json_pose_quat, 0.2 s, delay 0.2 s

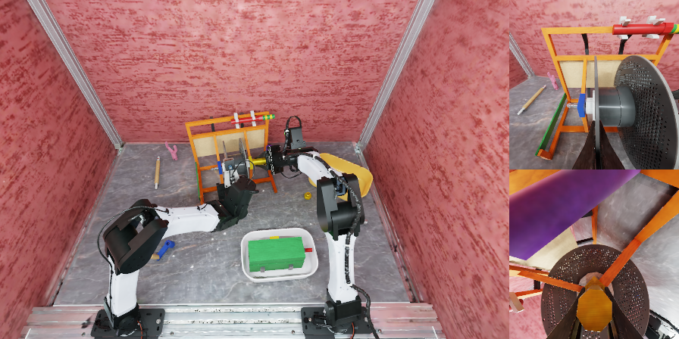R 517 -81 137, 34 77 -54, -72 -15 -68, 25. L 432 22 169, 95 21 -21, 21 -98 0, 3. Camera -131 -60 883, 63 -1 -77, -1 -100 0
{"right": {"position": [0.517, -0.081, 0.137], "rotation": [0.476, -0.758, 0.443, 0.052], "gripper": 0.025}, "left": {"position": [0.432, 0.022, 0.169], "rotation": [0.066, -0.775, -0.083, -0.624], "gripper": 0.003}}

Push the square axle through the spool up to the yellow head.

{"right": {"position": [0.518, -0.081, 0.136], "rotation": [0.479, -0.756, 0.443, 0.049], "gripper": 0.038}, "left": {"position": [0.432, 0.023, 0.167], "rotation": [0.066, -0.775, -0.083, -0.623], "gripper": 0.030}}
